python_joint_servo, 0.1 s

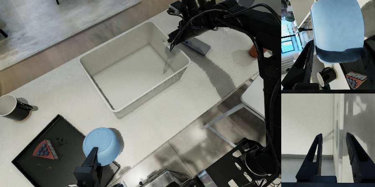R joints -1 126 -111 36 5 -3, 533 -329 188, 52 8 -85, 8 -100 -4, 35. L joints -38 90 -14 -51 1 85, 281 128 192, 67 -53 -52, -50 20 -84, 64. Camera 193 34 724, 34 -21 -92, -52 -85 0
right.servo_j([-0.012, 2.203, -1.931, 0.623, 0.082, -0.057])
right.gripper.move(0.035)
left.servo_j([-0.656, 1.574, -0.250, -0.883, 0.017, 1.479])
left.gripper.move(0.064)

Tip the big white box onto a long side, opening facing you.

left.servo_j([-0.664, 1.592, -0.226, -0.909, 0.034, 1.559])
left.gripper.move(0.057)
